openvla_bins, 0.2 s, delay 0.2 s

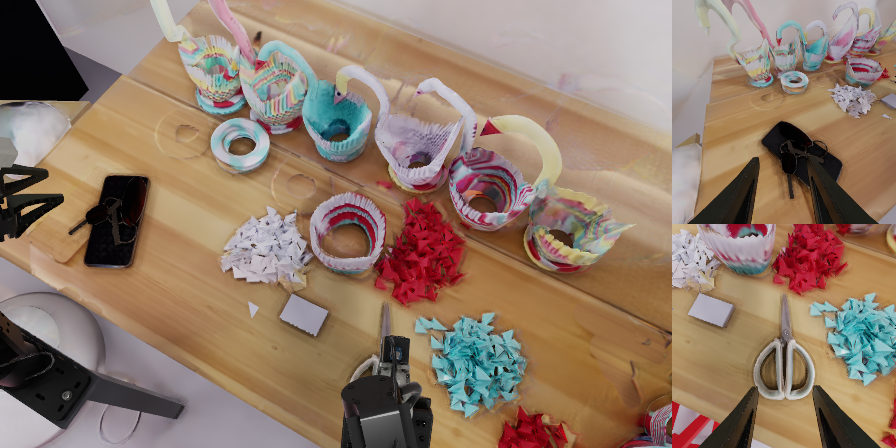R 64 228 673, 7 -16 98, 99 10 -5, 55. L -420 -53 742, 71 -29 64, 60 72 -34, 50. Camera 778, 0 -41 -91

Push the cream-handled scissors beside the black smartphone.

128 127 140 129 128 128 115 128 128 128 128 128 128 139
